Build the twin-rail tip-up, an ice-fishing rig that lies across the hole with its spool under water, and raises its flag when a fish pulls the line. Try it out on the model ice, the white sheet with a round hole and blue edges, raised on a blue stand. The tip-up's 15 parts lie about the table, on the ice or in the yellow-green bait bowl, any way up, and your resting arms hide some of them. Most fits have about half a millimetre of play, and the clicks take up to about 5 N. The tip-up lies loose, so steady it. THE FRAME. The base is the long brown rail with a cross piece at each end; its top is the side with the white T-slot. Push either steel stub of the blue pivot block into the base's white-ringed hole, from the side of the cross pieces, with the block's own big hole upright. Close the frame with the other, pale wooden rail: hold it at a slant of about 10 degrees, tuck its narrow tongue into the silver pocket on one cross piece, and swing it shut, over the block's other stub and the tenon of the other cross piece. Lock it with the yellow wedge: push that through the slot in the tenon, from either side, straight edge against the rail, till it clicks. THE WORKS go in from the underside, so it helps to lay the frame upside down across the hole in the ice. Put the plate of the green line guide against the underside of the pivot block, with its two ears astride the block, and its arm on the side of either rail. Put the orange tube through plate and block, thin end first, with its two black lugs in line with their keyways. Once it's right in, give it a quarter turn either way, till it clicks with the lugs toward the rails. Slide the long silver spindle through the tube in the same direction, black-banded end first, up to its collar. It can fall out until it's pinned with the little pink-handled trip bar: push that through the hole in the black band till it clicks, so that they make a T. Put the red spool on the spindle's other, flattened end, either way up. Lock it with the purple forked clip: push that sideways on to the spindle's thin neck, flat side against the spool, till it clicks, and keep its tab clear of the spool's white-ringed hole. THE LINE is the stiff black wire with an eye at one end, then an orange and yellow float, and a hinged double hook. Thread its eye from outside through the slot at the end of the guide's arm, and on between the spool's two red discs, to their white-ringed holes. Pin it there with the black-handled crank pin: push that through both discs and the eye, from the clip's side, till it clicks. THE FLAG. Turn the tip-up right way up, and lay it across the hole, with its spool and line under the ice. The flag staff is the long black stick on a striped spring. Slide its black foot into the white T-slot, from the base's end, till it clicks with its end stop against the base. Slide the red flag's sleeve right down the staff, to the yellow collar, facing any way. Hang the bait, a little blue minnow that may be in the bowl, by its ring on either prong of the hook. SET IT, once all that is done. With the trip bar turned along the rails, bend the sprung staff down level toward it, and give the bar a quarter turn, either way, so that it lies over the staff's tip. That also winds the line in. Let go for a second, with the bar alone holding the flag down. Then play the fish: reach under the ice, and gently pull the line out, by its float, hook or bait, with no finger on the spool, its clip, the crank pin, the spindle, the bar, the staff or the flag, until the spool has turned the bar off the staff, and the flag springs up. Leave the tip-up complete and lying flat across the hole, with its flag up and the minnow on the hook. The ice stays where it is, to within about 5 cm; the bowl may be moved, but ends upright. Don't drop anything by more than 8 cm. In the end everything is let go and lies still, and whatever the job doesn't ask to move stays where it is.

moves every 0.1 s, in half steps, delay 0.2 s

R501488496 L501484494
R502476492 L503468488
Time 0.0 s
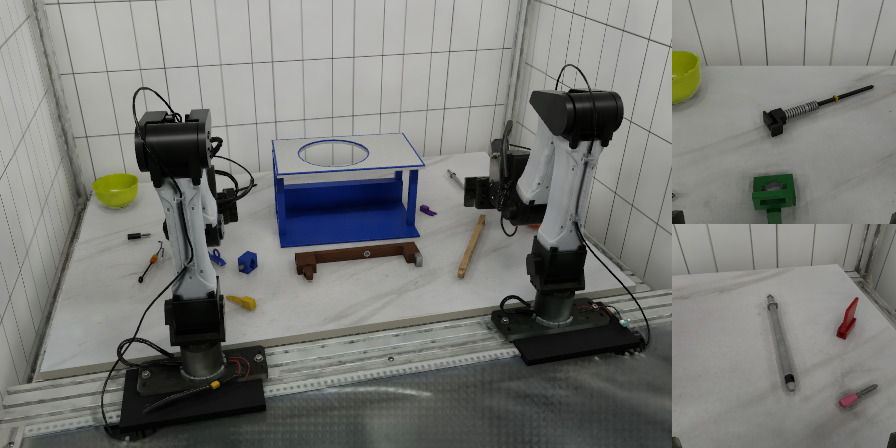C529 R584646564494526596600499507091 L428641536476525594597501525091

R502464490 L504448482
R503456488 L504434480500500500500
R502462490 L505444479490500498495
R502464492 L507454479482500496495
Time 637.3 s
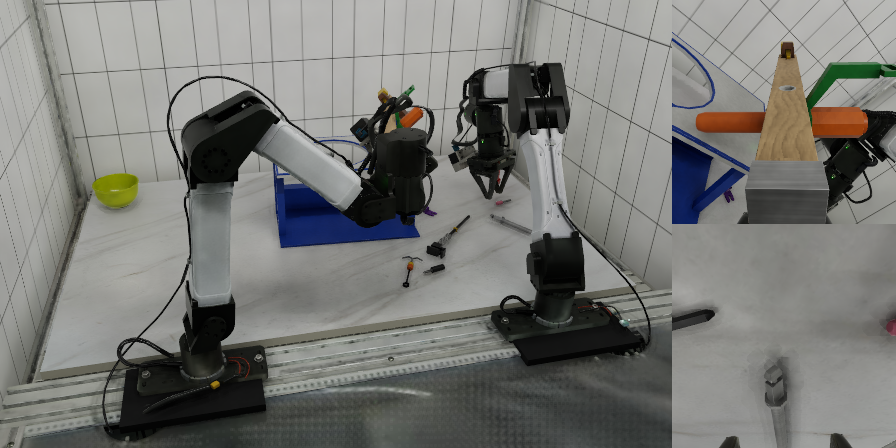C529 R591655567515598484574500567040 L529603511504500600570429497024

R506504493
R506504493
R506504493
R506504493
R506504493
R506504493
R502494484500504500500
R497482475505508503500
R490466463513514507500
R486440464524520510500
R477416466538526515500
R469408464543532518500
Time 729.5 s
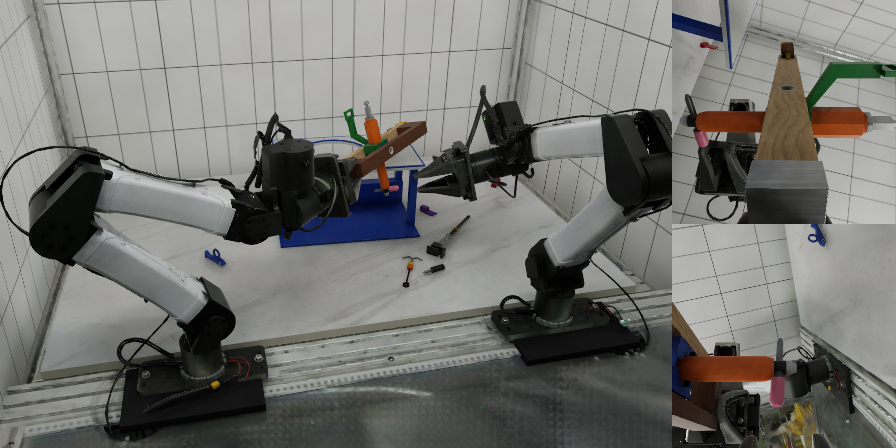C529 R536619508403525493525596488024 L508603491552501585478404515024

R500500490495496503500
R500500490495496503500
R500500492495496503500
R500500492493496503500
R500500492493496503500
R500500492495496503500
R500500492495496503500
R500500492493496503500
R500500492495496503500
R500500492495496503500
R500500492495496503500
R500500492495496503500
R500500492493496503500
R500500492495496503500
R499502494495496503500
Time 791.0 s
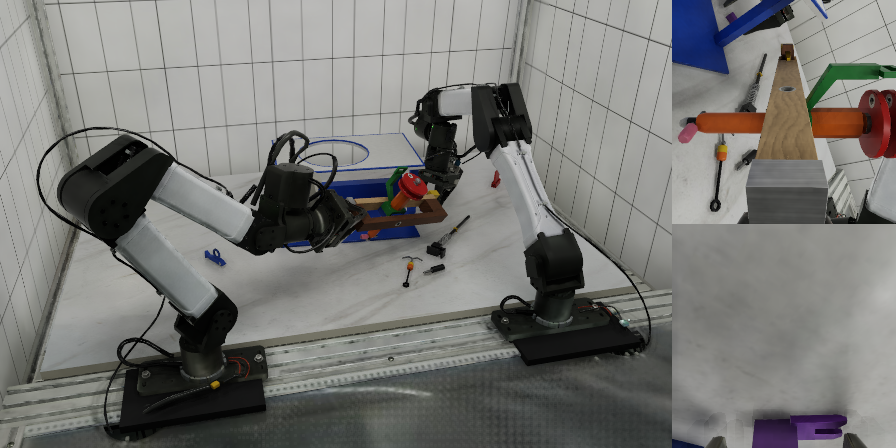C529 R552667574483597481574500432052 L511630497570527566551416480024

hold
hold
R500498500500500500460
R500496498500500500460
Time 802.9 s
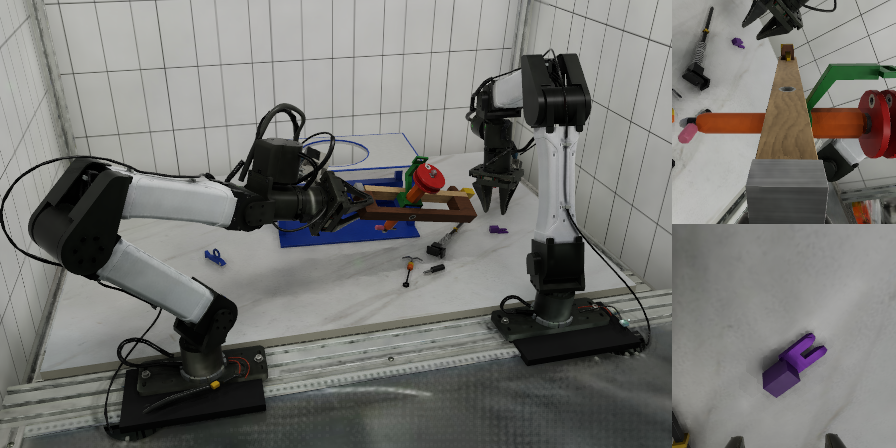C529 R587657550506599487576487437036 L514619487585526547544416468024

R498488510526554483506 L498490498
R498488510526554483500 L498490498
R498488510526554483500 L499490496
R500488510526556483500 L499492496
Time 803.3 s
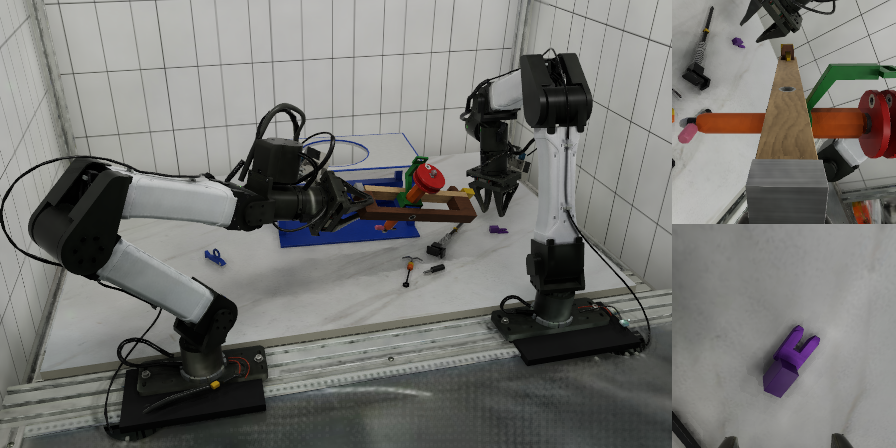C529 R586657549511599491558487420041 L514619487585526547544416468024

R500486508526556483500 L498492498
R500486508528554484500 L498494498
R501486506528552484500 L498494498
R501486506526548485500 L498494498
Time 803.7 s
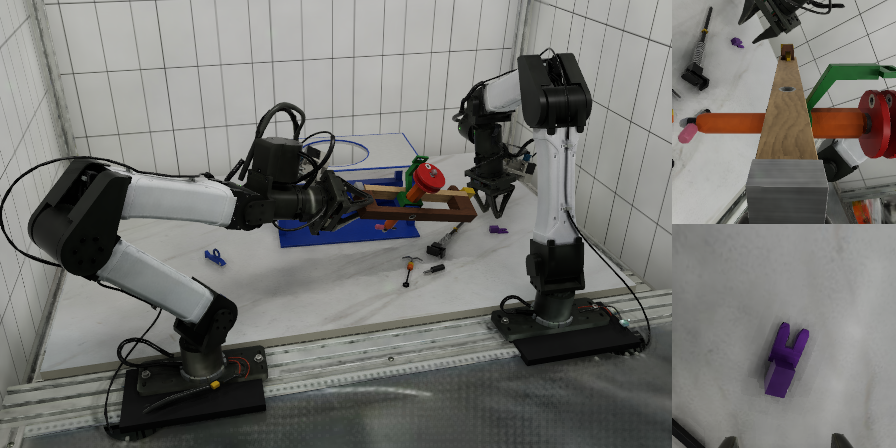C529 R585658549517598494535489407041 L514619487585526546544416468024

R502486509523544487500 L498494498
R502486509521538488500 L498494498
R503488507521534488500 L500494498
R503488507516522491500 L500496498
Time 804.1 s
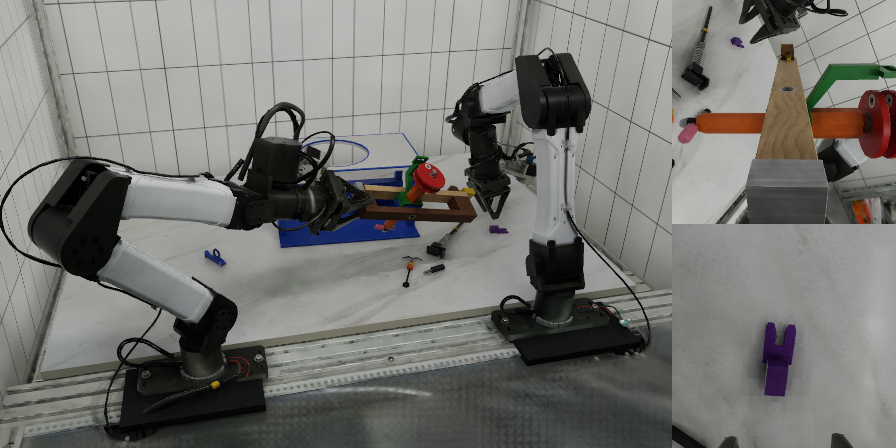C529 R585657549521598497515494401041 L514618487585526546544416467024

R503488505514514493500
R505488505512508494500
R503488505512506494500
R503488505511504496500
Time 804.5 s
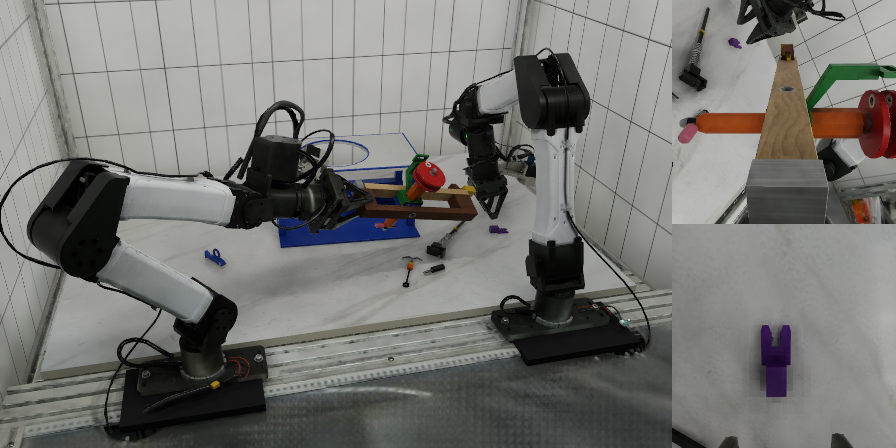C529 R585657549523597498507496400041 L514618487585526546543416467024

R503490505509502496500
R503488505509502496500
R503488505509502496500
R503488505509502496500
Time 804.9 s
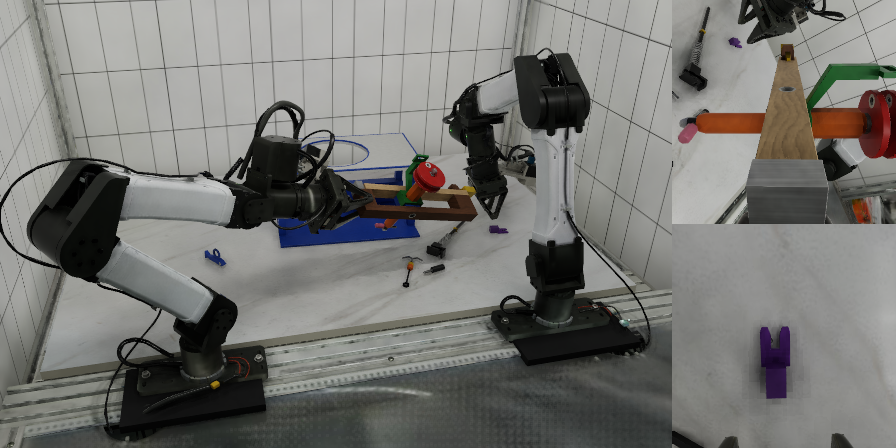C529 R585657549523597498506496400041 L514618487585526546543416467024

R503488505509502496500
R503488505509502496500
R501490504509500496500
R499492504507500497500
R499496504
hold
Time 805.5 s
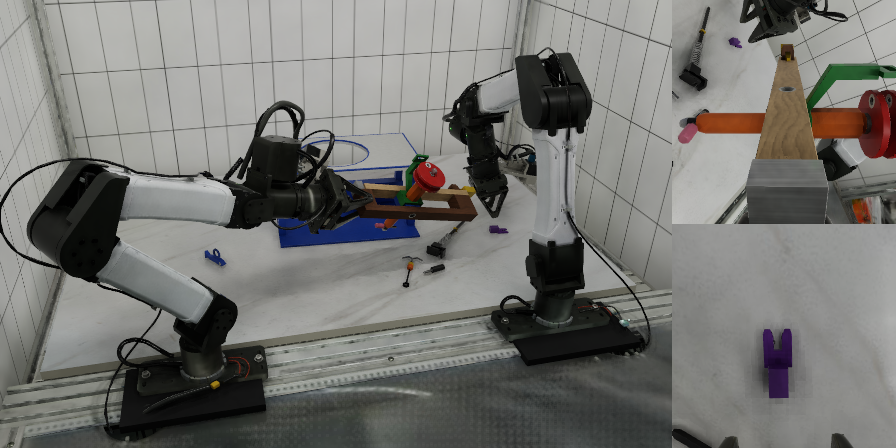C529 R585656549525597500505499400041 L514618487585526546543416467024

hold
R503516503
R505534503
R506530501
R507534506
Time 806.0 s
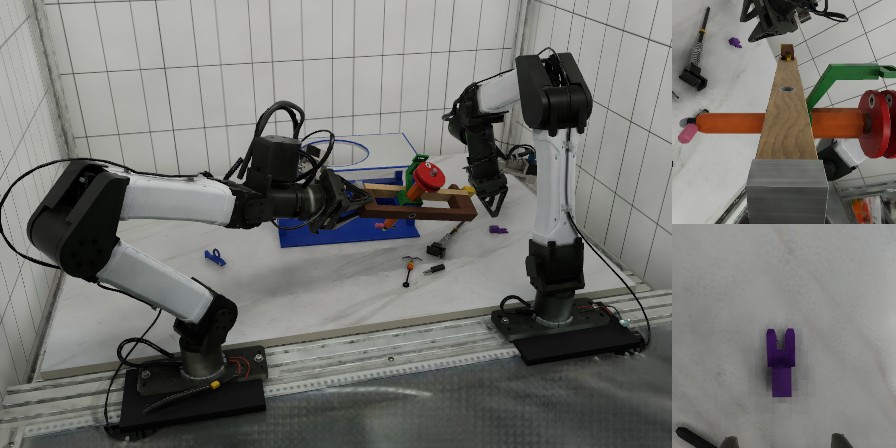C529 R585657549525597501505500400041 L514618486585526546543416467024

R506534508502498500500
R509540506
R507534504
R507530506
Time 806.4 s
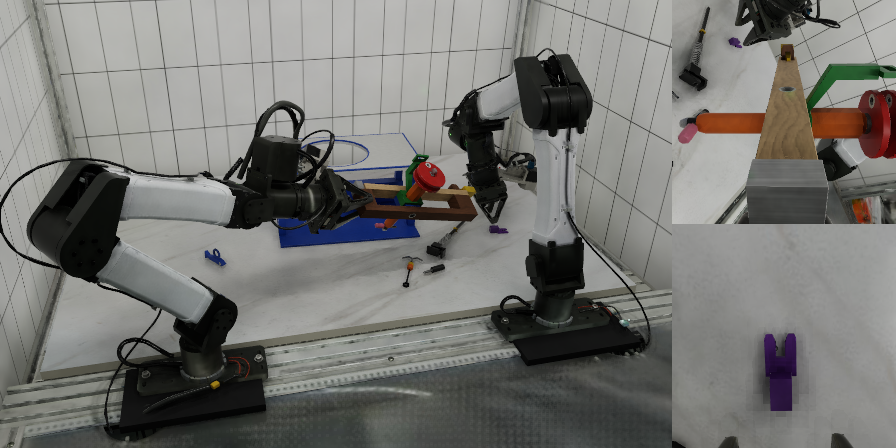C529 R585660549525597503505502400041 L514618486585526546543416467024

R509532504
R512536501494496499500
R512534501492496498500
R512534501494498499500
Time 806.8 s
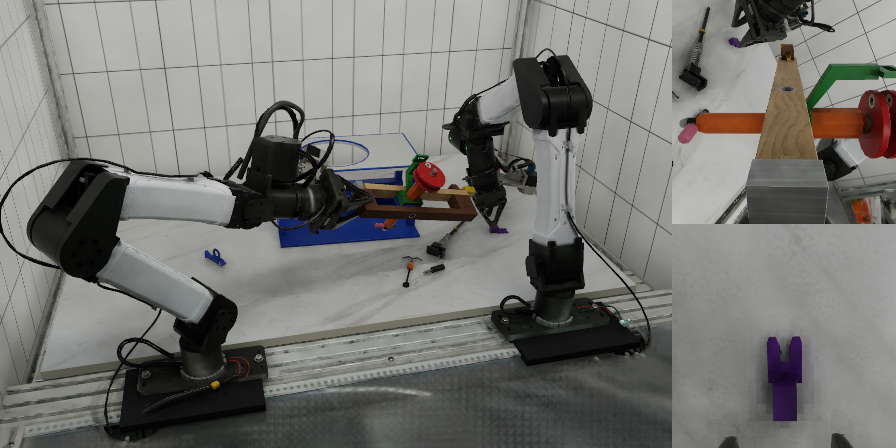C529 R586663550524597505506503400041 L514618486585526546543416467024

R510534500494498499500
R511530498494498499500
R511526498494498499500
R509522498494498499500
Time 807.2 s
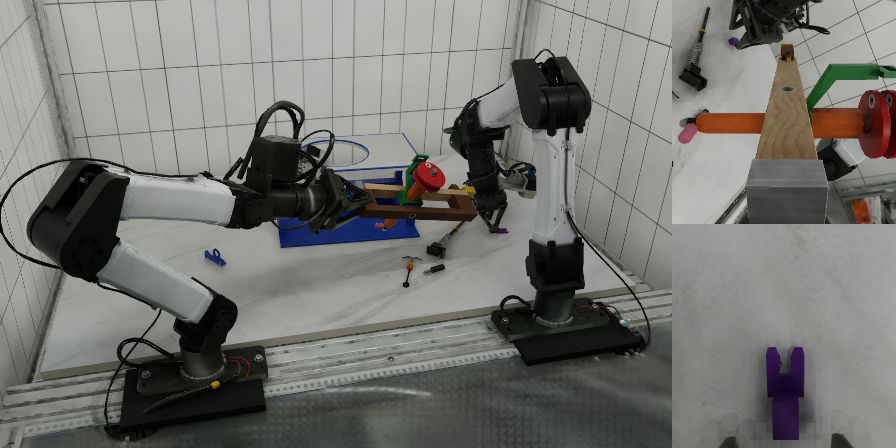C529 R586665550524597505506503400041 L514618486585526546543416467024

R509520498494498499500
R509520496492498498500
R509520496492498498500
R509520496492498498500
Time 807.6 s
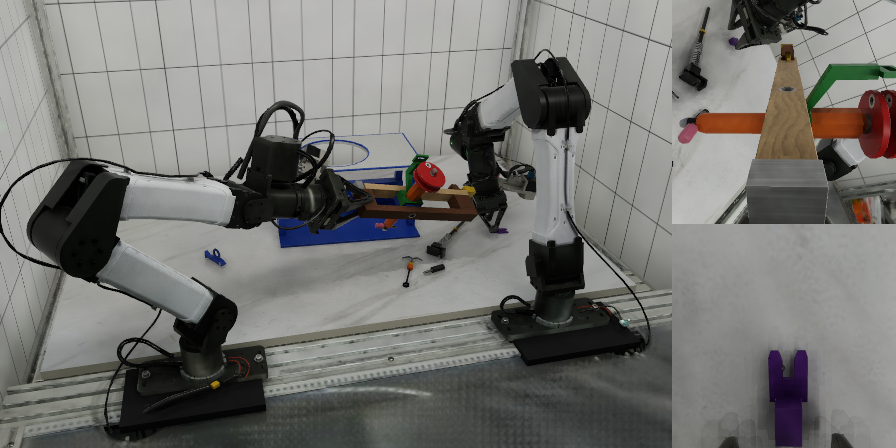C529 R586666550524597505506504400041 L514618486585526546543416467024

R509520496492498498500
R509518496492498498500
R509518496492498498500
R507514497494498499500
R504510499
R504510499
R504510499
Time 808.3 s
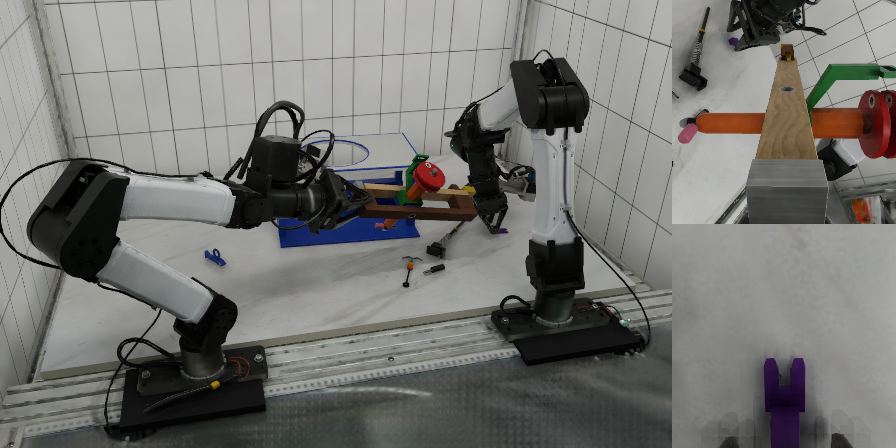C529 R587667550525597503506502400041 L514618486585526546543416467024

R504510499
R504510499
R504510499
R504508499
R502504498
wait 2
R500500500500500500460
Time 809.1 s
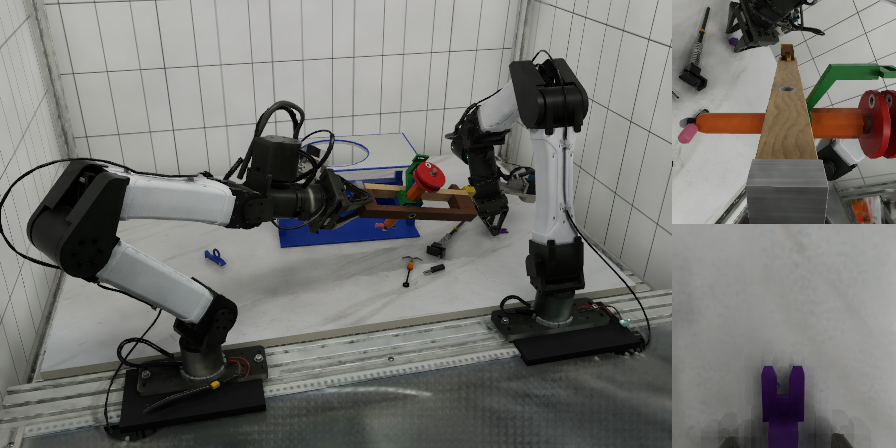C529 R587668550525597502507501400041 L514618486585526546543416467024

R500498500500500500460
R500498500500500500482
R500498500500500500490
R500498500500500500490
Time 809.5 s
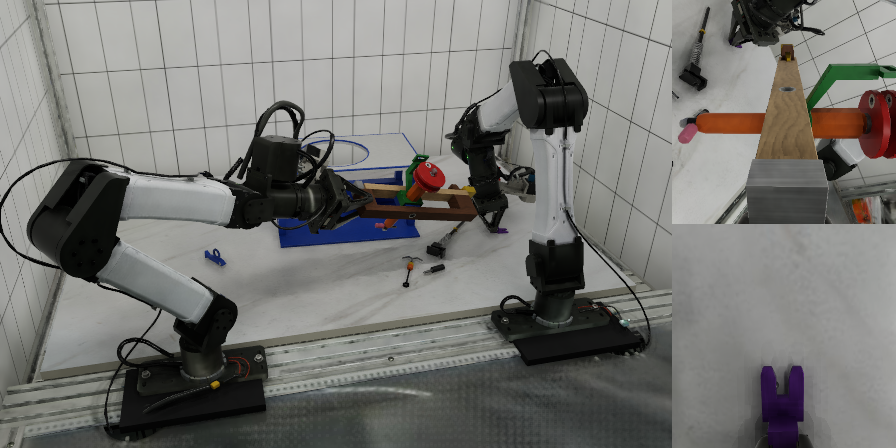C529 R587668550525597502507501400011 L514618486585526546543416467024

R500498500500500500490
R498474502
R496452501
R484426509506494501490
R472406514509488504490
R473412510511486505490
R463410510513480507490
